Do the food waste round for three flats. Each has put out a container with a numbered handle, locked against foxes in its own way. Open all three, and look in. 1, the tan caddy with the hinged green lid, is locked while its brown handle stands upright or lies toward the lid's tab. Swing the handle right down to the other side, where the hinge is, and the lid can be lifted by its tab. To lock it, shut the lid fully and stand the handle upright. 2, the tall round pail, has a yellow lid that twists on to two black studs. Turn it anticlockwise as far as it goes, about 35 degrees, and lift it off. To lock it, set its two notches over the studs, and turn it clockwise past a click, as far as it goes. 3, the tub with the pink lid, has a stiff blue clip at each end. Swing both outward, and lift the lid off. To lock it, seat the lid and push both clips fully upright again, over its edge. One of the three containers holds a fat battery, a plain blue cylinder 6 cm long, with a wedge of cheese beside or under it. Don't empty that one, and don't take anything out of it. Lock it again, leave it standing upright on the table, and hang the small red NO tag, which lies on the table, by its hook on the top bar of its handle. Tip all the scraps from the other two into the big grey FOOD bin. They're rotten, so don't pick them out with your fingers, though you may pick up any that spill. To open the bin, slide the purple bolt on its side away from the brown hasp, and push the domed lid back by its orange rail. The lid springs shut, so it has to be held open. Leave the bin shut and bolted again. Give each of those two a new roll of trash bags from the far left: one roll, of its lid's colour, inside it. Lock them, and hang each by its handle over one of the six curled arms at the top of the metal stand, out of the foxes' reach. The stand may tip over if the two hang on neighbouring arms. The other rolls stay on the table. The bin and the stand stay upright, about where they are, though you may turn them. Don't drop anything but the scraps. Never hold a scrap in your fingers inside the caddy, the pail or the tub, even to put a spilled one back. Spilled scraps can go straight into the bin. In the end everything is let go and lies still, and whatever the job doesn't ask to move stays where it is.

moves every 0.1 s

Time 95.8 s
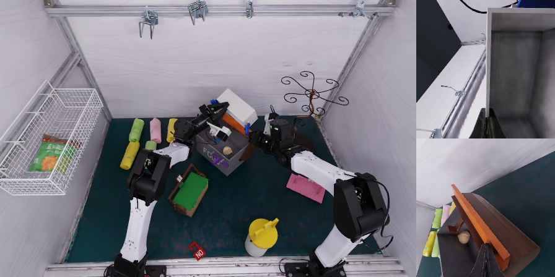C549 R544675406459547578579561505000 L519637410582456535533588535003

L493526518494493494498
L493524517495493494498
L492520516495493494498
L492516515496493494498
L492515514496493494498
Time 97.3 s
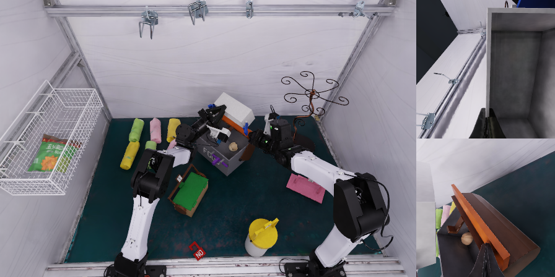C549 R544675406459547578579561505000 L517645415577454544535588532003

L501497498
L501497498
L501497498
L501497498
L501497499
L501497499
L501497499
L505503504495501506498
L509509509488501512498
L511509510483501517498
L511505509482501519498
L510501506482501519498
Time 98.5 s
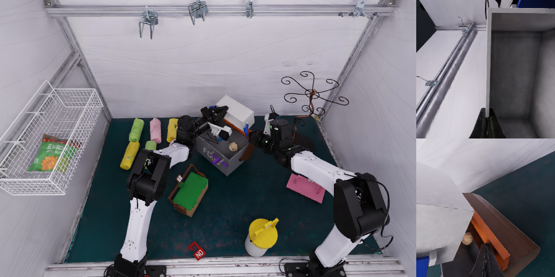C549 R544675406459547578579561505000 L520649418583474550521597516003

L509501505482501520498
L508500503483502519498
L508500500484502518498
L507499497485503517498
L506498495486503516498
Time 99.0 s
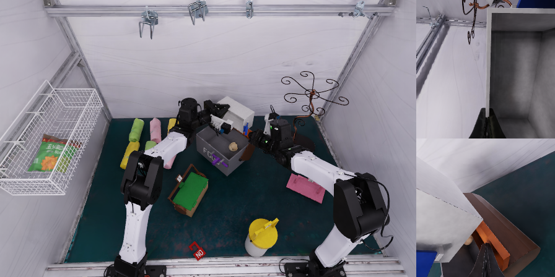C549 R544675406459547578579561505000 L521650421585501553501600497003

L505497493486503516498
L504496490486503515498
L501497487487503515498
L500500485486503515498
L496508478484503517498
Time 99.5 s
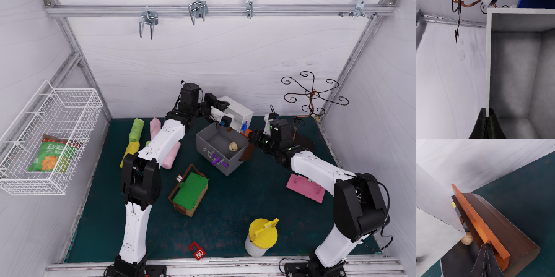C549 R544675406459547578579561505000 L520645420582525552482597481003

L493513471482504517498
L489519463479504517498
L485519455477504515498
L489512461482504510498
L486492467490502505498
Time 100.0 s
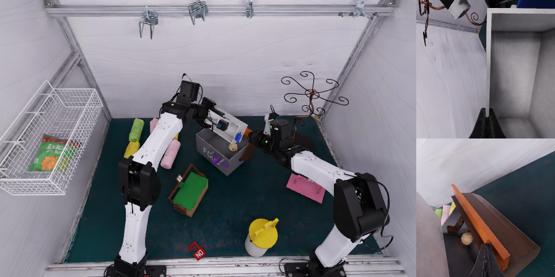C549 R544675406459547578579561505000 L515652410575551542465584460003

L483472474498501500498
R491494489499502500500 L488469481
R482489479498504500500 L492475486502502498498
R475485471498505500500 L498489492501502498498
R470481466500504501500 L502500494499503499498
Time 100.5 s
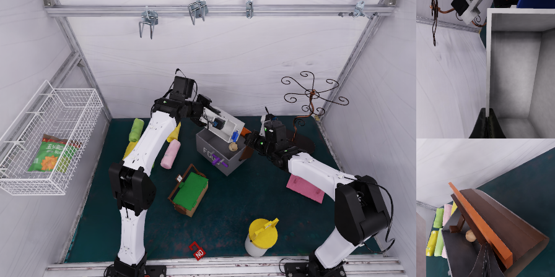C549 R538673402460548578579561503000 L510644405574551544465585460003

R471486466501503501500 L503501495499503499498
R474493468501503501500 L503497495500503498498
R474500469501503501500 L503496495500503498498
R474502471501503502500 L503496495500503498498
R474503473503503503500 L503496496500503498498
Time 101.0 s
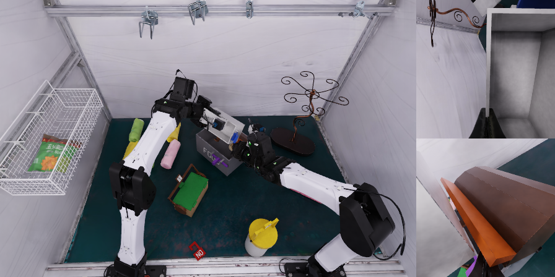C549 R525674389460549578579561502000 L511645405574551543465585460003

R474502475504503504500 L502496497
R478503479505503504500 L492500487494500499498
R481503483505502504500 L483503476488499500498
R485502488504502504500 L477506470484498501498
R488510488502501502500 L472507467482495502498
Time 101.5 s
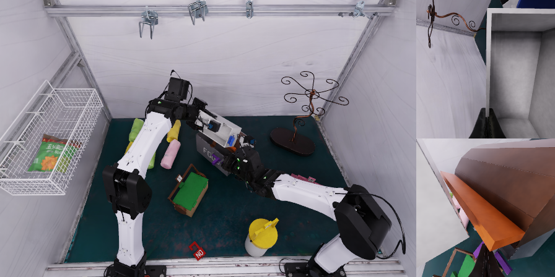C549 R517679381460547579579562503000 L507644400575554539465582455003

R489518487500501500500 L469511467481493503498
R495520480499500498500 L475516464480492507498
R502516477499500496500 L483518462481492510498
R515500475499500494500 L490524462480490511498
R525484473500500493500 L490530462478487513498
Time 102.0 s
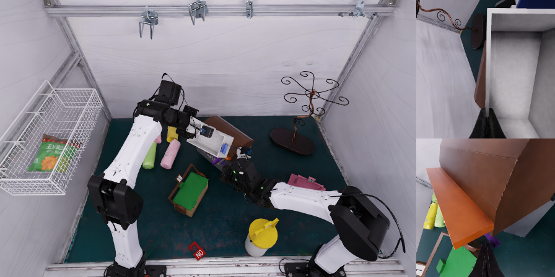C549 R516688374461552576582558502000 L498645387569564534464571439003

R521478478501499495500 L494527472482489511498
R528481486501499491500 L494527479483488510498
R535493493499498486500 L494529482484487510498
R542498496497498483500 L495531480483486510498
R546491498498499484500 L498531480483486510498
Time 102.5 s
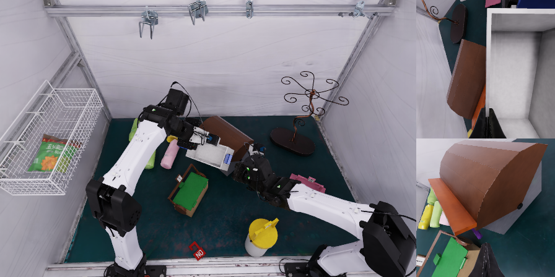C549 R527680370467554577586551501000 L498653378559575528466555424003

R543486496498497485500 L500529482484486510498
R540482496498496486500 L500529484485486510498
R525484496499496491500 L498524489488488508498
R524482495500496492500 L499526489488488508498
R527482495499496491500 L500528488488487509498
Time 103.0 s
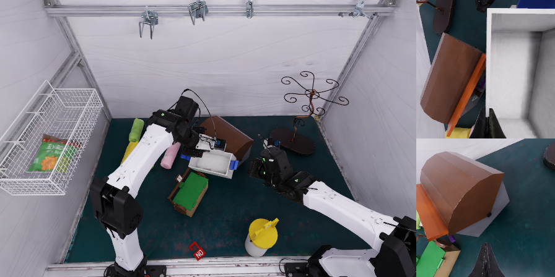C549 R543676371476560577592539498000 L500660372552582523472542413003

R534477497499497491500 L504532486487486510498
R537470498501498492500 L508535484486485510498
R535470496501497493500 L510538485485484511498
R531474495500497493500 L509539488486484511498
R525475498502498495500 L513544489486483512498
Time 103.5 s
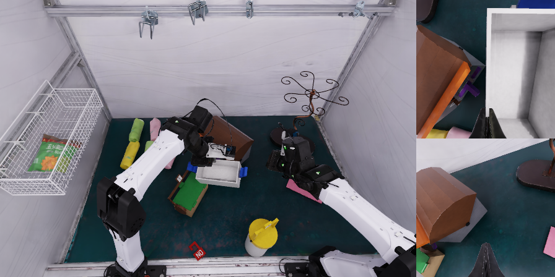C549 R560668373485562577595531494000 L506667366544588518481528406003

R518476500503499498500 L516552489485483513498
R514476500504500500500 L518554490485483513498
R507479499504499501500 L519554490486484512498
R501482498504498501500 L520551491488485512498
R497486496503497500500 L522550490490486512498
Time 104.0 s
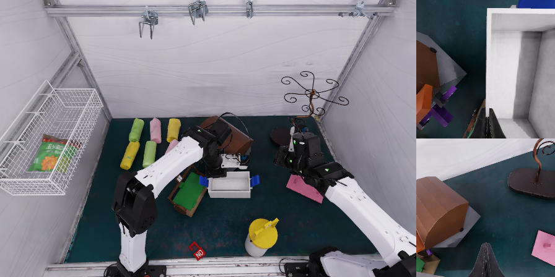C549 R566664375489561579595529492000 L515680360535593510494512401003

R497488497502497500500 L514541493492489510498
R497488497502497500500 L513538493494491509498
R497488497503497500500 L511534494495492509498
R497489497503498501500 L511536493495493510498
R497492498 L511538492494495510498
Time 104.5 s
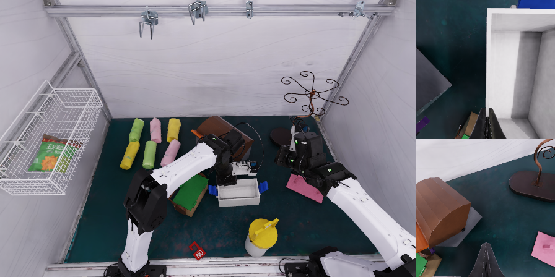C549 R566661374487559580595529494000 L523689355529595505502505400003

R498496499 L509534493495496509498
L506528496497497508498
R499502500 L504524498498498508498
R499502500 L503523497498499508498
R500502500 L502523497498500508498
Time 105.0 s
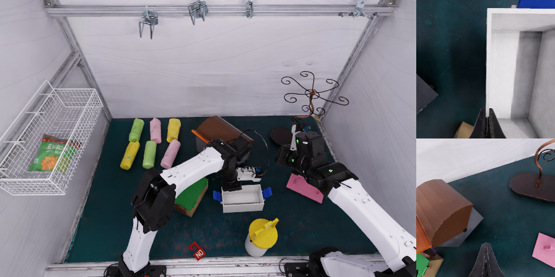C549 R566660374487558580595530494000 L526694353527596502502501400003

L502522498498500508498
R500502500 L502521498499500508498
R500502500 L502520499499500507498
L500518499499500507498
L498517501499499507498
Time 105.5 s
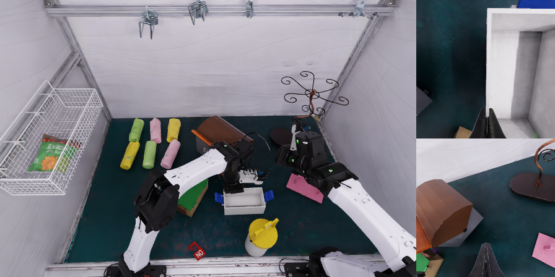C549 R566660374487558580595530494000 L528696351526597500501500400003

R500502500 L497516501499499507498
L497516501499499507498
R500502500 L497516501499499507498
R500502500 L497514500499499506498
L496509499499500505498
L497502500
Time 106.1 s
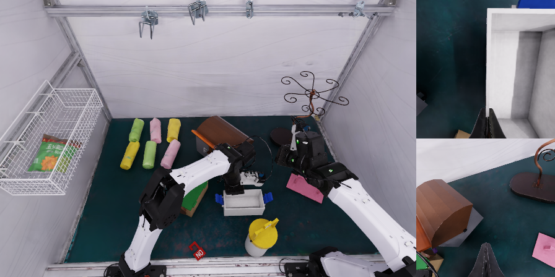C549 R566660374487558580595530494000 L528700352522598500502500400003

L498499500
hold
L499501498
L499501499
hold
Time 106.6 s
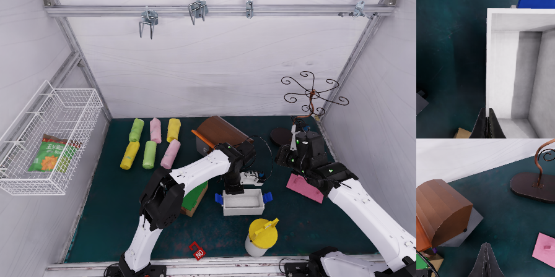C549 R566660374487558580595530494000 L528700352520598500502500400003

hold
R504508499496495493514 L502506501501500499498
R508514497494490487506 L505512503502500498498
R513519495491486482505 L504517503
R516517494490483480500 L503520502
R517515494490480480506 L501520500
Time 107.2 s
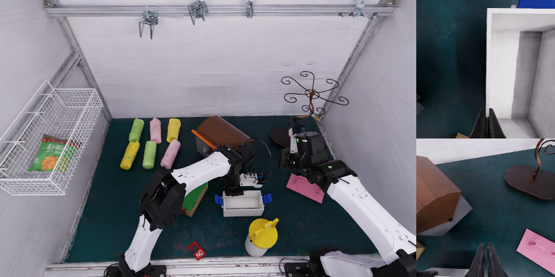C549 R570667373489568572599514502006 L528703352521598501502500400003

R517513494490478480505 L499519498500500501498
R518512494490476482506 L499515498
R518513493490475483500 L500509499
R518513492490474485507 L500507500
R517513491490473487505 L499507500
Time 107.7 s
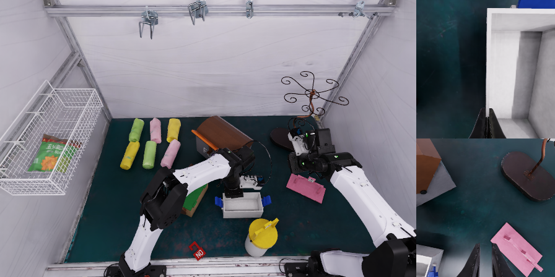C549 R579674372490579561598496521015 L528706352520598501501500400003

R517512491490472489507 L499507499500500500518
R517512491490471491505 L499507499500500500518
R517512490491470493508 L499505499500500501514
R516513489491469495506 L499503499
R516512488493468498509
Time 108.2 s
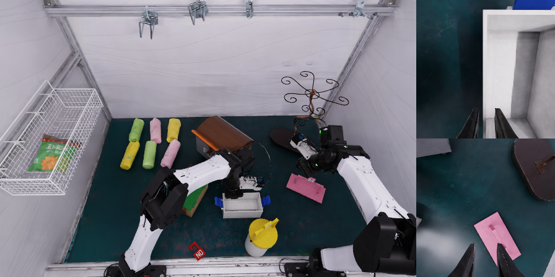C549 R590682370485589544585489551028 L528707352521598501501501400020

R516512488494467500506 L499502499
R515510488496468503500 L492489496498499502500
R513509489498470504500 L485475493497499504500
R507505491499474505500 L484470492496499504500
R509505491501476507500 L485457499500497502500
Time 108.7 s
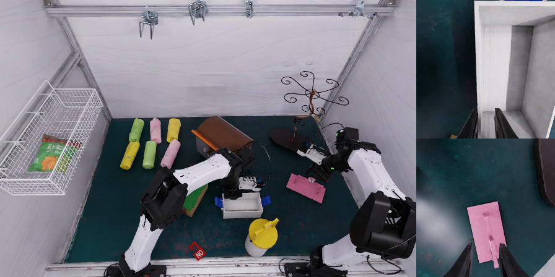C549 R600688368475591533567492574033 L526705350517599498501498400020

R512505492502476509500 L486449505503495499500
R514505492503480510500 L480445511506489497511
R511504492503482510500 L475442517508484495511
R504501493503485509500 L474447519508483495506
R504499495502491509500 L471453521507481494510
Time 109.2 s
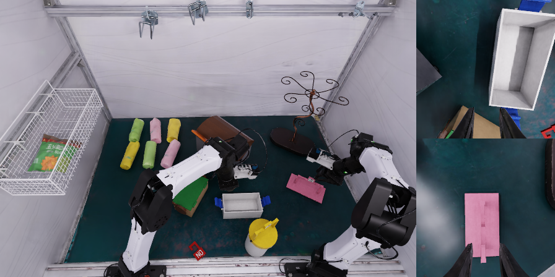C549 R608693366465589529553494585033 L520691354520598506514503401033

R505499496500496508500 L468458522506479493510
R504499496499499508500 L472465519505482494506
R499497496499499507500 L470468522506481493510
R494495496500499507500 L470471524506480492510
R492493497500499507500 L475477520505483493505
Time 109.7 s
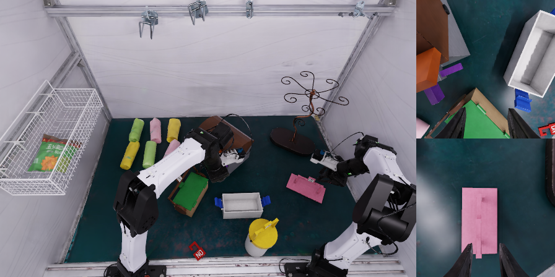C549 R611694366463588528552494585033 L509682362523596515537505407049

R492493496499499507500 L474476526507482491510
R493494496499499506500 L474476529509481490510
R493494496499499506500 L478478525508484491505
R494495497499499505500 L476478529509483491509
R495497497499500504500 L475478532510482490509
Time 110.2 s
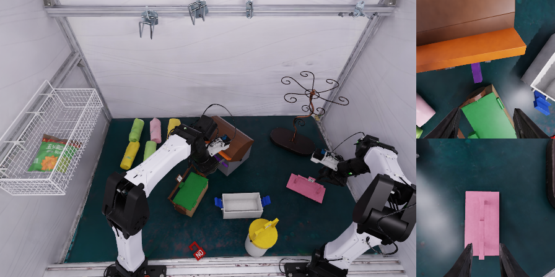C549 R610693366459587528552497586033 L500680371526593525556506418065

R497499498 L478481527508484491505
L474481530509483490509
L474482533510482490509
L475483529510484490505
L473484532510483490510
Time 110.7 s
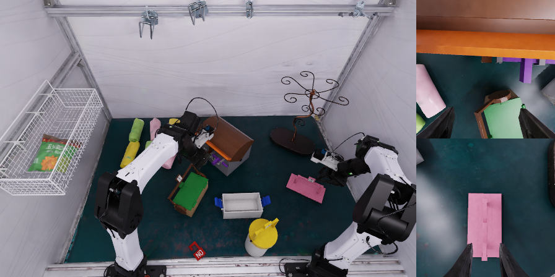C549 R609692365458586527552498586033 L490680380526590534572505431076

L472485533511483490510
L473485532511484491505
L470488532511484491500
L469489532512484491500
L467491533512484491500
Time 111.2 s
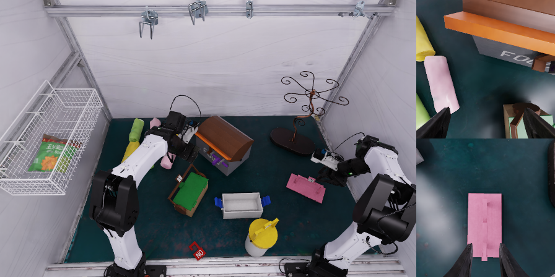C549 R609692365458586527552498586033 L478684390524587544585503448085

L466493531512484492500
L466495531512485493500
L466499529511485494500
L466502526510486495500
L469505522509488497500
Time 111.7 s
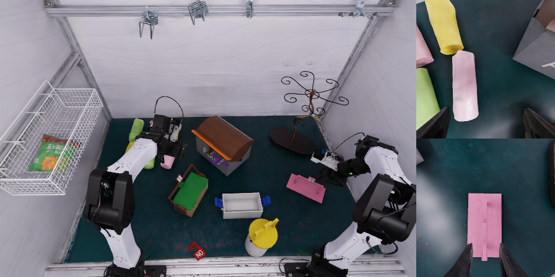C549 R609692365458586527552498586033 L463689398518582554594500467085

L473507519507490498500
L478506517506492499500
L482506513504493499500
L484507508502495500500
L486507505501496500500
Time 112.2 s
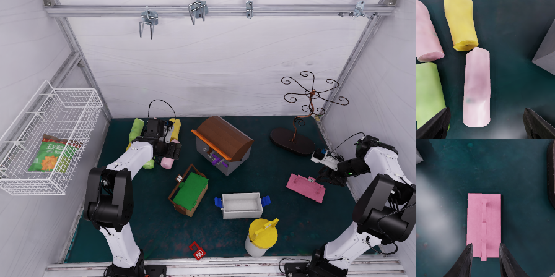C549 R609692366458586528552498586033 L457694401516581556597499474085

L488505505501497501500
L489505504501497501500
L489505504501497501500
L488505503501497501500
L488505504501497501500
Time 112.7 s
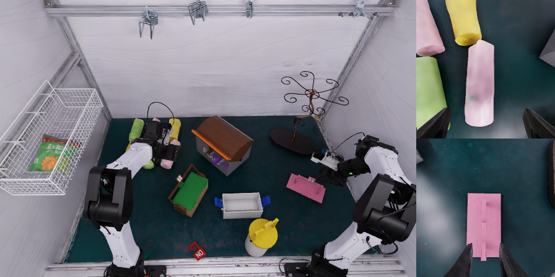C549 R609692366458586528552498586033 L456697400515582555597499475085

L490503505501497501500
L492500506502498500500
L493498506502498500500
L493497506502498500500
L493497506502498501500
L493497506503498501500
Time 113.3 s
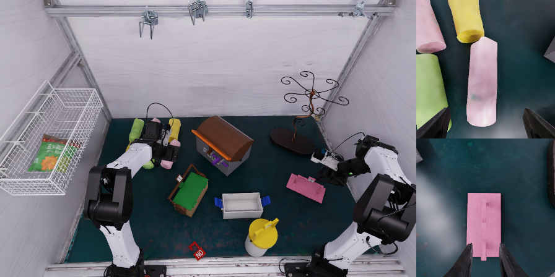C549 R609693366458586528552498586033 L454698400514583554597499476085

L494497506503498500500
L496497505
L498498502
hold
hold
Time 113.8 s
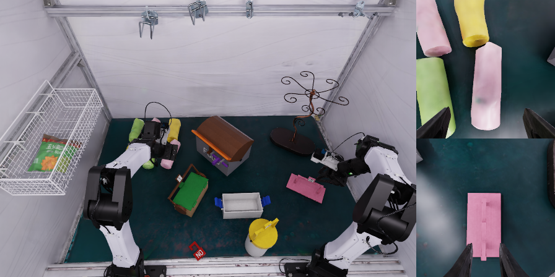C549 R609693366458586528552498586033 L453697401513582556597500478085

hold
hold
hold
hold
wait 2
R498508506502500499500 L502507508501501500500
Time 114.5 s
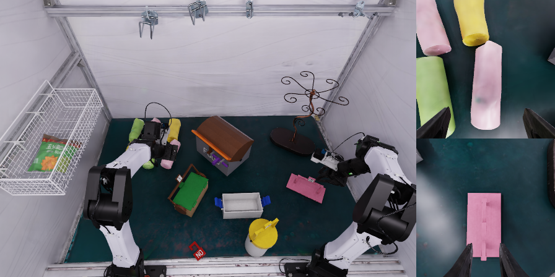C549 R609693366458586528552498586033 L453697401513582556598500478085

R497517513504501499500 L504515516503501500500
R495522514503501499493 L506523519503501500500
R493522515503501499493 L506527518
R491518510501500500492 L507526516502502500495
R490516504500500500500 L507524516502502500495
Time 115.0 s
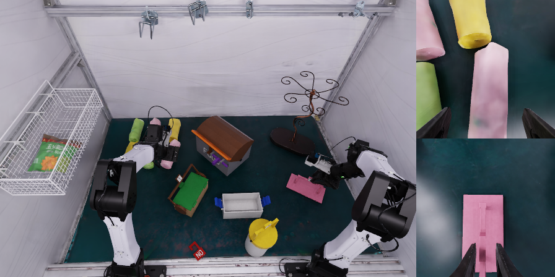C549 R607701367458586528552498585024 L454706406513581557598500478082

R493509503 L507524512500502500495
R496505503 L506524508498502501500
R499500504 L506515506
R500499504 L506505506
R499499502 L506497507
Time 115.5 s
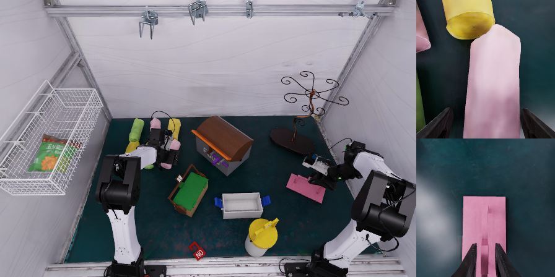C549 R606703368458586528552498585023 L454715407513583554598499478079

R499499502 L506495507503502500500
R499499502500500500478 L506496507502502500460
R499499501500500500478 L506496507502502500460
R500499501500500500492 L505496506502501500466
R500499501500500500492 L501498504501500500482
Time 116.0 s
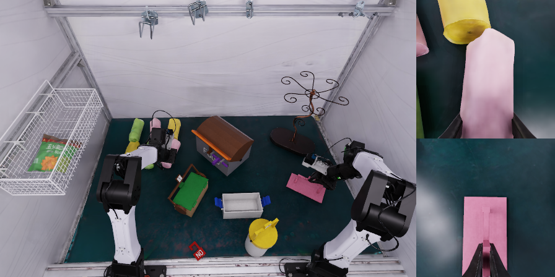C549 R606703368458587528552498585008 L455714408513583555597499477043

R500499501500500500492 L501497503501500500483
L501497503501500500483
L501498502501500500483
R498489497498500501493 L501498501
R496479493497500502492 L501498501
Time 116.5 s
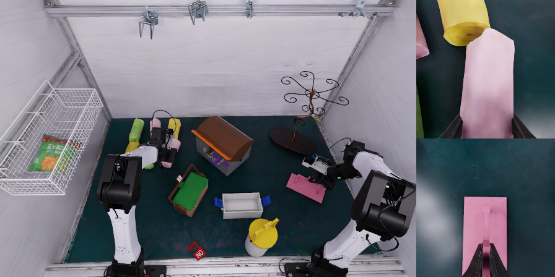C549 R605703368458587527552499585008 L455714408513582555597500477043

R497471493497500502492 L500498501
R497468493
R499469497501500500493 L500486495498500500490
R501470501503500499493 L499474489495500500490
R501476501504500499493 L499464488495502501490
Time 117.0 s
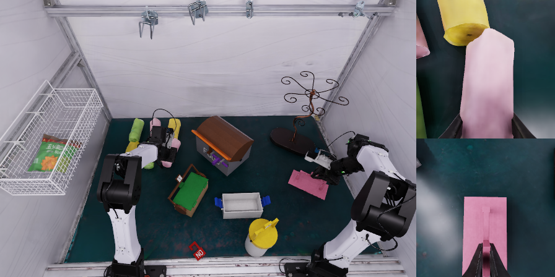C549 R605696368457587525552501585008 L455713408513583553597500477043

R500481500504500499493 L500456487496505501490
R499486498 L495457480495511502490
R499488498 L491463472493517502490
R499488498 L492467461491521501490
R499488498 L490467455489522500490
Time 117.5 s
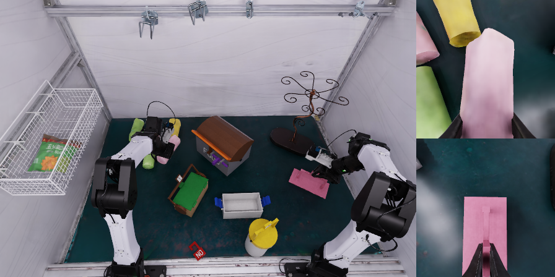C549 R606693368458587526552500585008 L453701403517588545593501463043

R500489499 L494472462492518500490
R500493499 L503467462494518499490
R500497500 L509465459495519498490
L510466460495518497490
L515463460496518497490
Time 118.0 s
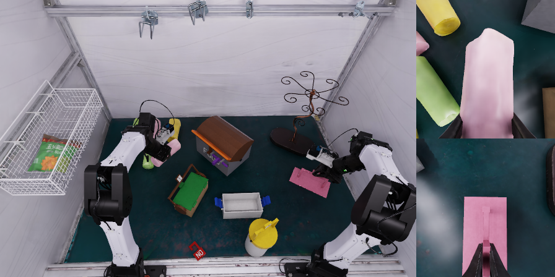C549 R605691368458587528552498585008 L454693393523591535585499447043

L519463458497518498490
L520466459497517498490
L525467457498517498490
L529469456498518498490
L529472457498517498490
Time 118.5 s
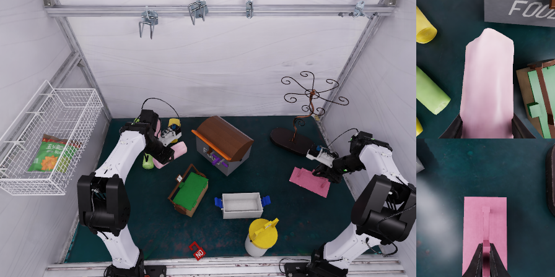C549 R605691368458587528552498585008 L461682382529591529572499430043

L530474456498517498490
L531476457498516498490
L530477458498516498490
L532479458499516498490
L533481459500516497490
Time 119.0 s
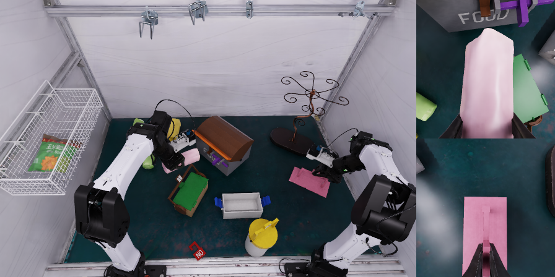C549 R605691368458586528552498585008 L474676370533592523556501417043

L532482461500515497490
L532487460500515498490
L532492459498515498490
L532496458498515499490
L532500460498515499490
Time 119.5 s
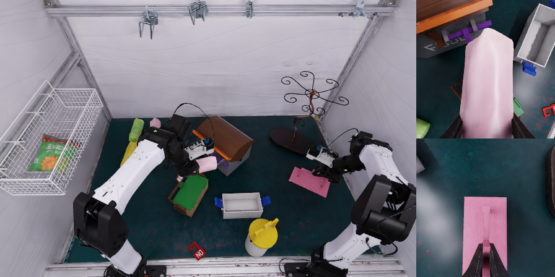C549 R605691368458586528552498585008 L490671359538590519538504408043

L533503463498514499490
L534503467499513499490
L535506472500512498490
L536509477500510497490
L536513481500509497490
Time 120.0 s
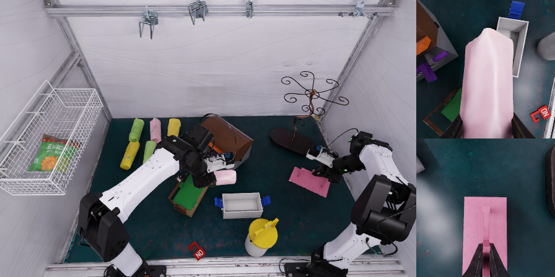C549 R605691368458586528552498585008 L506672349543589513519505402043

L526512487499505498490
L527518491498505499490
L528523492497504499490
L534527492497505499490
L525521492498504499490
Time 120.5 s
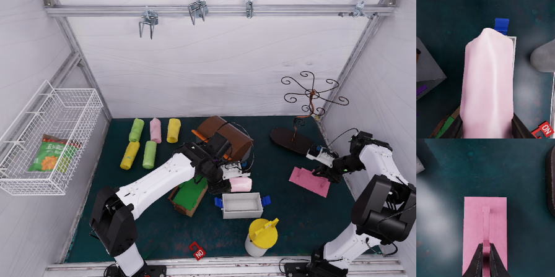C549 R605691368458586528552498585008 L519678346546588510510506401043

L521521494497503499490
L517519496497502499490
L518521496497502499490
L517521494496502500490
L514517494497502499490
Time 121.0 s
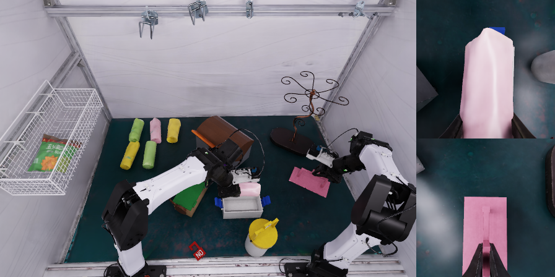C549 R605691368458586528552498585008 L527684345547588507506505400043

L508512495497500499490
L504511495496500500490
L502512494496500501490
L501515492495501502490
L501515492495501502490
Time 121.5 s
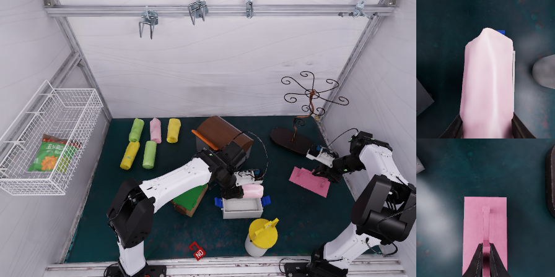C549 R605691368458586528552498585008 L529686345547588507505505400043

L500515492495501502490
L500514492495501502490
L499512492495501502490
L499509492495500502490
L498507493496500501490
